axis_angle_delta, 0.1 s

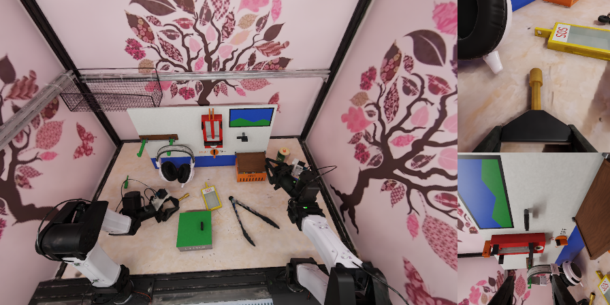R 361 -242 245, 88 46 -8, -7 -3 -100, 37. L 323 181 18, 53 -71 -46, -80 -59 0, 61. Camera -73 -51 817, 66 -4 -75, -5 -100 1

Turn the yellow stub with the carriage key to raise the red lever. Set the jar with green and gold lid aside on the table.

right position: 0.0 0.0 0.0; rotation: 0.90 0.43 -0.05 0.1; gripper: 3.6
left position: 0.1 0.0 0.0; gripper: 8.0
